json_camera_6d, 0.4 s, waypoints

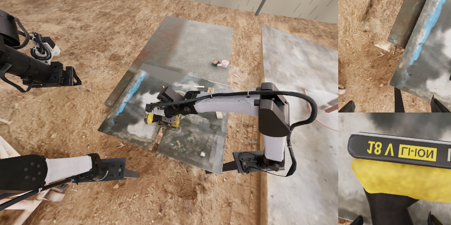R -50 27 651, -54 28 79, 7 -92 37, 66. L -369 -106 429, -5 7 100, 100 -7 5, 82. Camera 648, 2 -49 -87
{"right": {"position": [-0.050, 0.027, 0.651], "rotation": [-0.839, -0.255, -0.480, 0.067, -0.925, 0.375], "gripper": 0.066}, "left": {"position": [-0.369, -0.106, 0.429], "rotation": [-0.077, -0.995, 0.066, 0.996, -0.074, 0.051], "gripper": 0.082}}

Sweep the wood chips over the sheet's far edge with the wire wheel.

{"right": {"position": [-0.049, 0.025, 0.655], "rotation": [-0.843, -0.268, -0.467, 0.092, -0.926, 0.366], "gripper": 0.066}, "left": {"position": [-0.369, -0.106, 0.430], "rotation": [-0.077, -0.995, 0.067, 0.996, -0.074, 0.051], "gripper": 0.082}}
